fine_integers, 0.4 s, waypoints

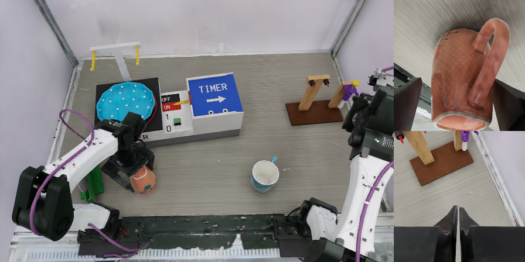R 242 -415 262, 79 -33 -52, -38 -93 1, 0. L 159 220 65, 1 9 -100, 82 -58 -4, 87. Camera -193 7 938, 51 2 -86, -1 -100 -3
24249,-41510,26240,25316,-4890,14194,0,15875,21967,6479,-27261,-14066,-707,8661

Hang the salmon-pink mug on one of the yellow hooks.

24403,-41408,26082,25408,-4837,14151,0,16419,21829,6022,-27499,-13849,-842,8774
